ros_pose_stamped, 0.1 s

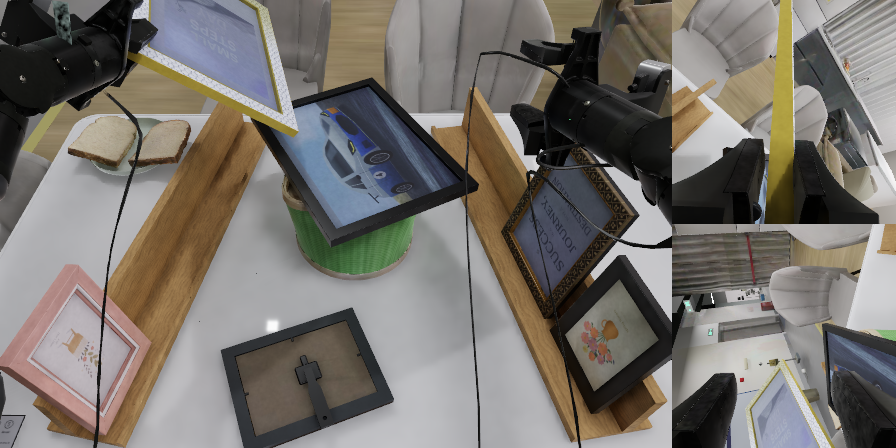R 530 -222 367, 94 27 -22, -23 1 -97, 60. L 571 244 403, 93 -22 -28, 8 -63 77, 14. Camera 3 6 706, 67 1 -75, 0 -100 -1
right_pose: {position: {x: 0.5301, y: -0.2222, z: 0.3670}, orientation: {x: -0.608, y: 0.491, z: -0.357, w: 0.511}}
right_gripper: {position: 0.0599}
left_pose: {position: {x: 0.5705, y: 0.2442, z: 0.4033}, orientation: {x: 0.753, y: 0.274, z: 0.500, w: 0.329}}
left_gripper: {position: 0.0135}

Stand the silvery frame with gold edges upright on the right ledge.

right_pose: {position: {x: 0.5299, y: -0.2222, z: 0.3699}, orientation: {x: -0.608, y: 0.489, z: -0.358, w: 0.514}}
right_gripper: {position: 0.0598}
left_pose: {position: {x: 0.5754, y: 0.2083, z: 0.4093}, orientation: {x: 0.718, y: 0.320, z: 0.486, w: 0.381}}
left_gripper: {position: 0.0000}
